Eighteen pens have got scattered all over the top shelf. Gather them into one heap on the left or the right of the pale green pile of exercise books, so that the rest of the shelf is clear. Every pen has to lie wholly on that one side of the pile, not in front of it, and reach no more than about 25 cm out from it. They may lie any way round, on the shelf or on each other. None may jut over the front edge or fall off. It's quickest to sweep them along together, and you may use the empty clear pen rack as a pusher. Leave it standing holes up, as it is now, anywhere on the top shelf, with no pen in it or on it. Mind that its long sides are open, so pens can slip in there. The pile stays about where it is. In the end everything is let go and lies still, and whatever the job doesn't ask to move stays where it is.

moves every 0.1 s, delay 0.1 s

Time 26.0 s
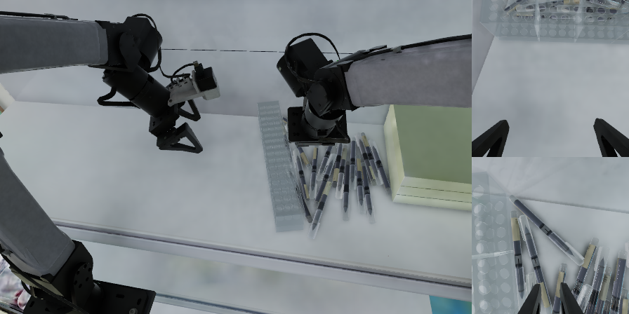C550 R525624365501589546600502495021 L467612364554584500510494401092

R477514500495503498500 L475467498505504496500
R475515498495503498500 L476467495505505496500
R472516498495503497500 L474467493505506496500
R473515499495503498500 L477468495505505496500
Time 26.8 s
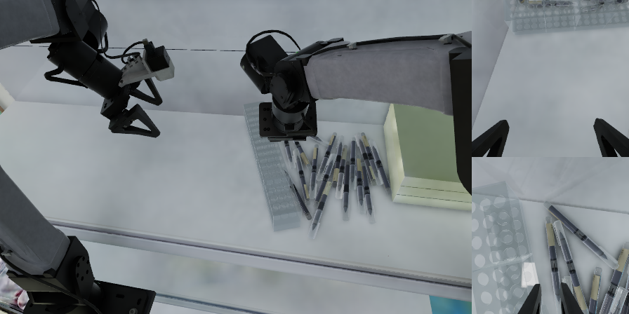C550 R514622367502590544600501494021 L450602366554584501509495400092

R510469475499504500510 L500486495504503496500
R512464471501504500506 L502487496504503496500
R516467466500505500513 L503487497504502496500
R517475462499505499512 L503487498504502496500
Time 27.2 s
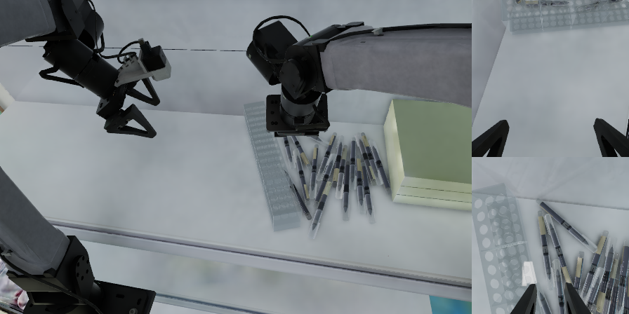C550 R517613362502589545600502492033 L449601365555584500507495400092

R518481458497505498506 L502487499504502496500
R512488468497504497500 L502488499504501497500
R512486469497504498512 L501489499504501498500
R514485466498505498512 L501493499503501499500
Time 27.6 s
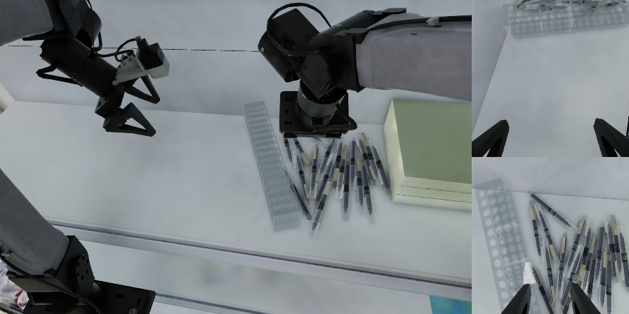C550 R522605353503589546599503489045 L449599365557582500506496400092

R519482459497505497506 L501497499
R514485468498504498500
R514484469498504498512
R516486466498505497512
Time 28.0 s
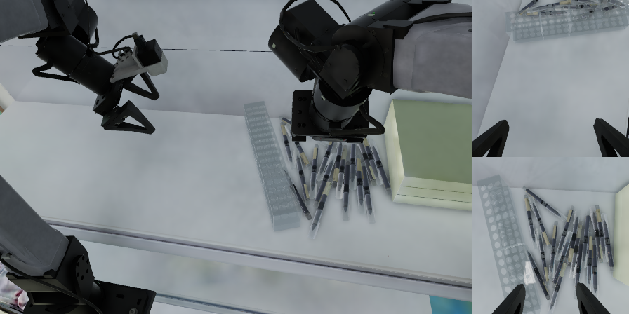C550 R526597345503588548599503487056 L450598365558582502505499400092

R518486462497505496507
R515487468497504497500
R515489472497504497509
R514494475497504496509
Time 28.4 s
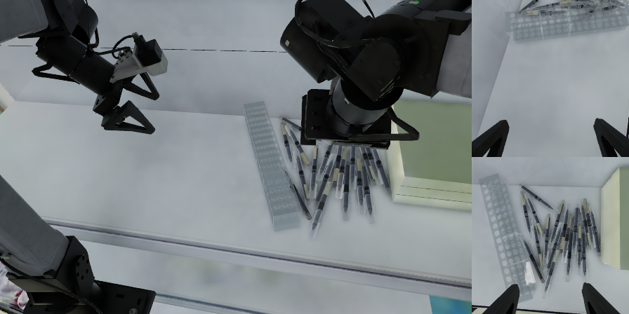C550 R529591337504587549599504485068 L450598365558582502505499400092

R513496475496504496505
R511496477497504497500
R510496480497504497500
R509498482497503497500
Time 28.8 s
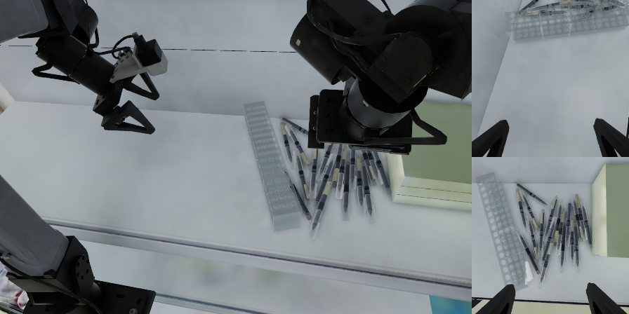C550 R532588332505587548598504483074 L450598365558582502505499400092

R507500486497502496500
R507500487497502497500
R506500487497502497500
R506498486498502497500
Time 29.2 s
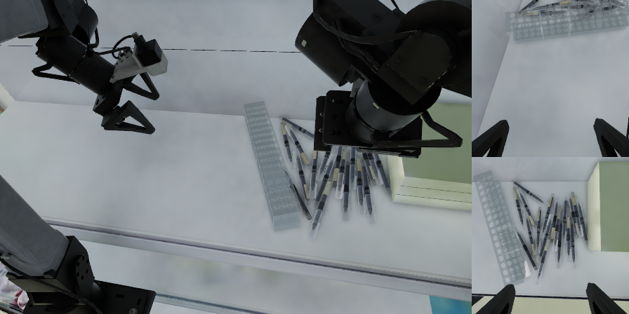C550 R533586329506588548598503482074 L450598365558582502505499400092

R506498485498502497500
R505499488498502497500
R505501490498502497500
R504503492497502497500
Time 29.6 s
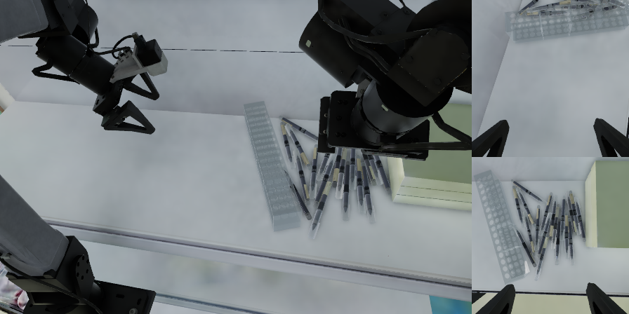C550 R534585327506587548598503482074 L450598365558582502505499400092

R503503493497502497500
R503503493498502498500
R502502493498502498500
R502502495498501498500
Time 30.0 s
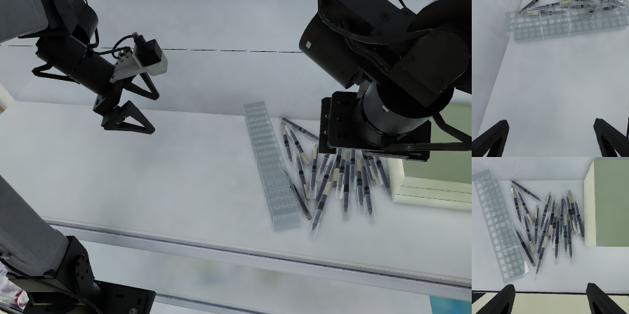C550 R534585327507588548598502481074 L450598365558582502505499400092

R502502496
R501501499
hold
hold
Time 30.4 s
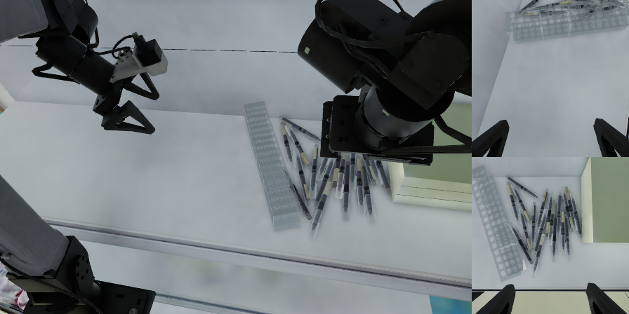C550 R535585325509588546598501480074 L450598365558582502505499400092

hold
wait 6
R494514502497497500492
R490529503494493501492
R488538502492491501485
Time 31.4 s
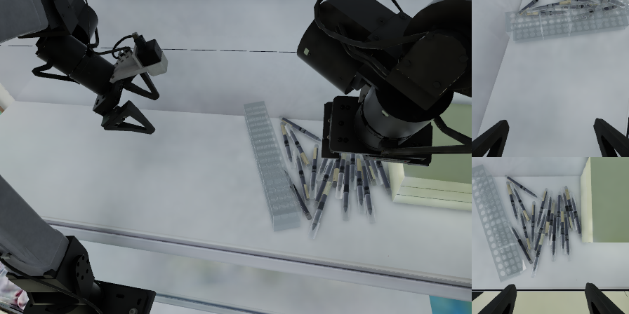C550 R535586325509588546598500480069 L450598365558582502505499400092

R484547501490488502484
R481549503490487503484
R482545505490488504484
R481546505490487504484
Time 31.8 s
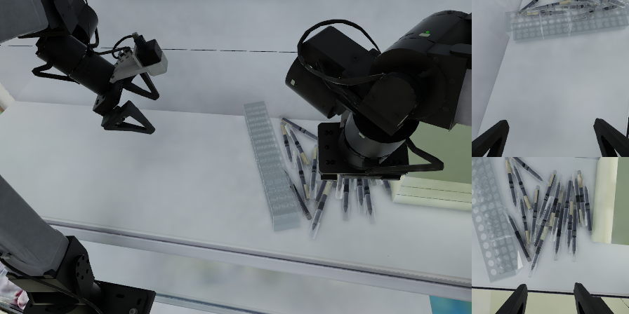C550 R531598325507592539599497490046 L450598365558582502505499400092

R480547505490487504484
R482545503490487504484
R482547502490488504484
R482547501491489504485
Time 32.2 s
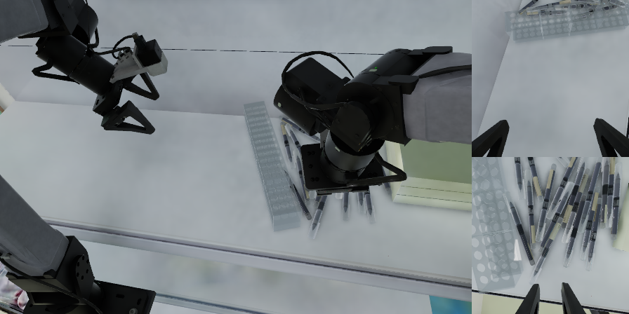C550 R527611327504595531600496501021 L450598365557582502505499400092

R485541501493491504488
R485539499495493504491
R484534498496496505495
R486527497497497505500
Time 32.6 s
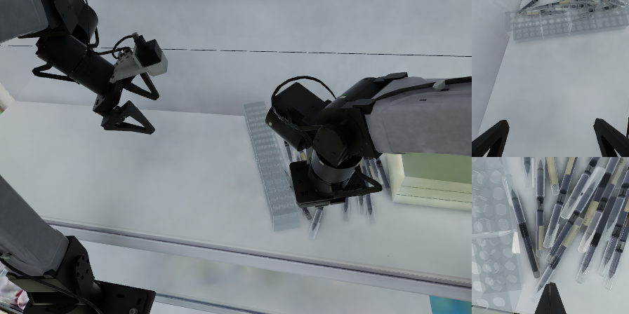C550 R524622328502597526600496507000 L450598365557582502505499400092

R483521495497498504500
R480515493497498504500
R482513492497498503500
R484512495498500504500
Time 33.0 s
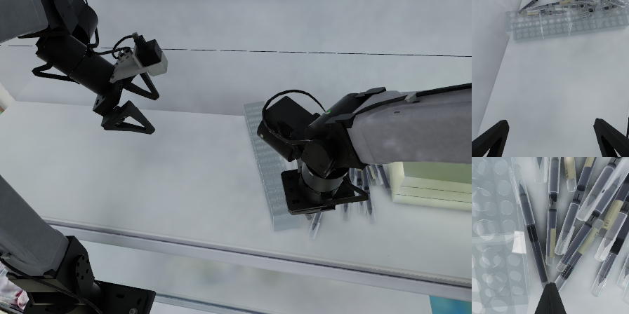C550 R520627327501597525599497510000 L450598365557582502505499400092

R485509498498501504500
R485509499499501504500
R488510499499501504500
R489510501499501504500
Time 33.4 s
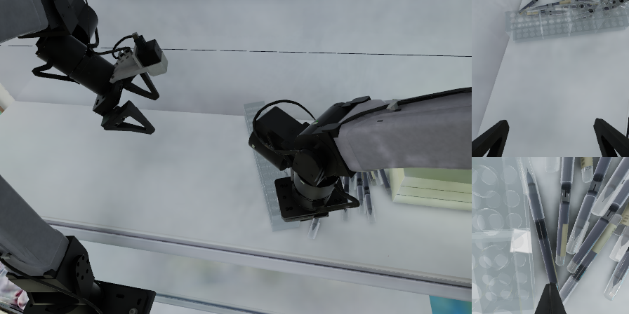C550 R518630326501597524599496510000 L450598365557582502505499400092

R491511502499501504500
R493513500499500504500
R493510500499500504500
R495508499498500504500
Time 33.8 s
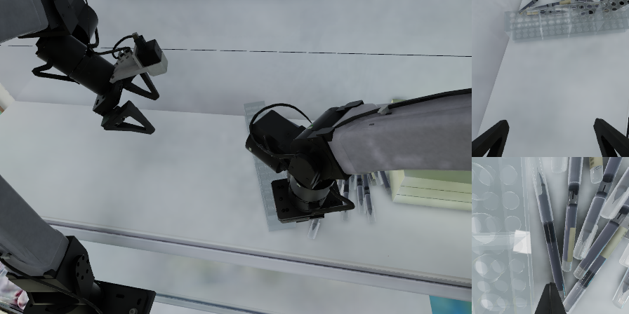C550 R516631327500597525599497510000 L450598365557582502505499400092

R497509497498500503500
R497509496497500502500
R498509496497500502500
R498509495497500502500
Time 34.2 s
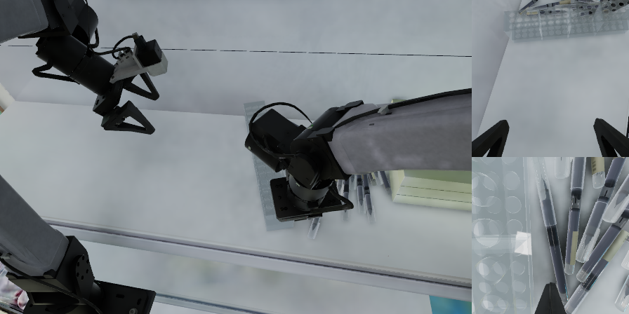C550 R516631327499597526599498510000 L450598365557582502505499400092

R498508495497500502500
R499507496
R500505497
R501503498
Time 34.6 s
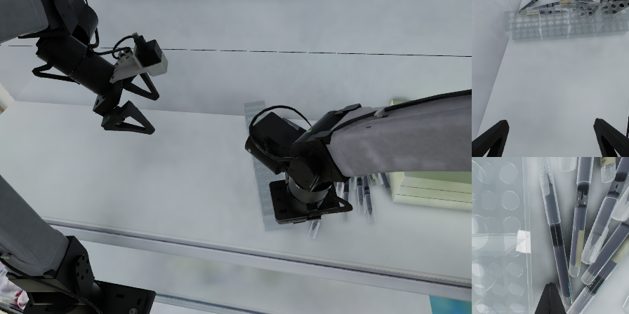C550 R515633326498597524599500510000 L450598365557582502505499400092

R501501498
R501501498
R501501498
R501501498
R501501499
R502501499
R502501499
R501501498
R501501498
R501501499
R503487499
R504473498
R505456499500500500514
R507439499501500500506
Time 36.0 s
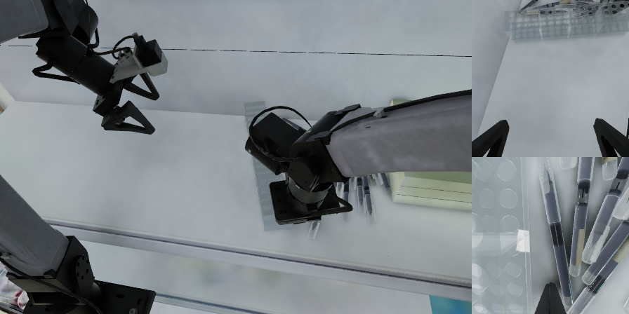C550 R516632325498597523599499510001 L450598365557582502505499400092

R508422504507503503517
R512414506511506504512
R520414506515510502538
R525417507518514500530
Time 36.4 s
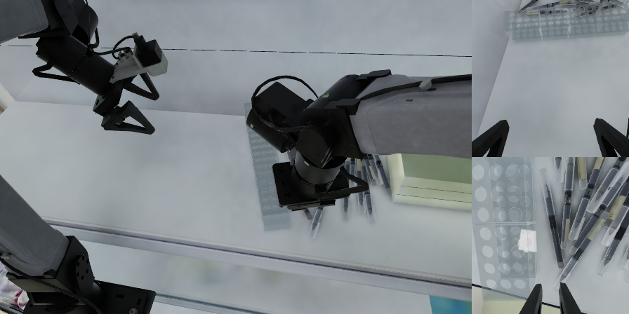C550 R516616325496597525600502508027 L450598365557582502505499400092

R527424508519515498537
R526428508519514498522
R522440507516511498518
R518449505514509498508
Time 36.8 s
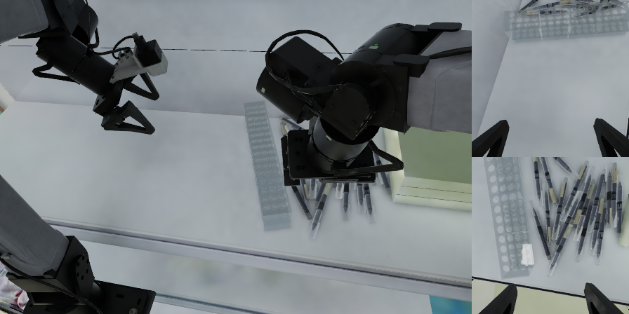C550 R522599326500593537600502496072 L450598365557582502505499400092

R514461504511506498500
R511467504509504499500
R509470504509503500500
R507470505509502501500
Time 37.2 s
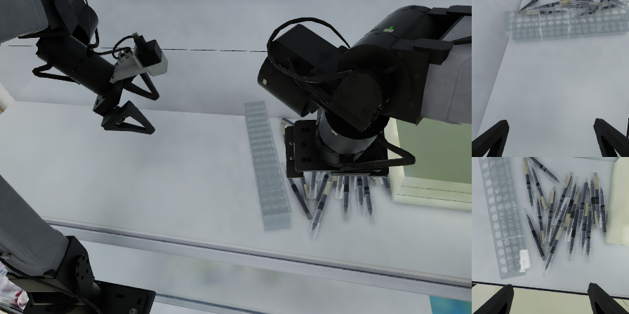C550 R524595326504591540600499491078 L450598365557582502505499400092

R506470506509502501500
R505470505508501501500
R504474504507501502500
R503484502505501501500
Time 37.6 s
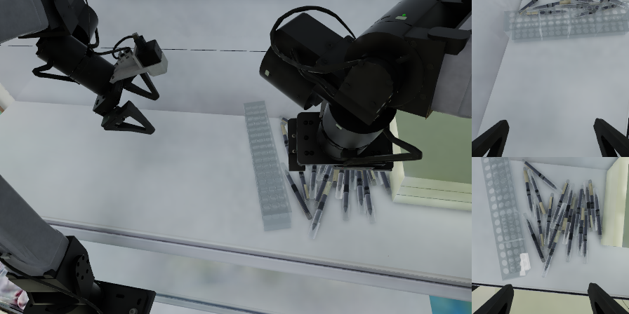C550 R525591327504589544600500490078 L450598365557582502505499400092

R503495501
hold
R499502501
R498502501
